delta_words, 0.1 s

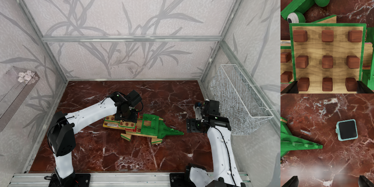R 288 704 361, 1 91 42, 100 0 -1, 79. L -76 734 425, 5 97 25, 99 -1 -13, 77. Camera 876, 0 77 64, 100 1 0

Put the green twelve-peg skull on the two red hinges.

R right 0 tipaway 0 close 1 L right 3 down 2 away 1 tipaway 0 close 41
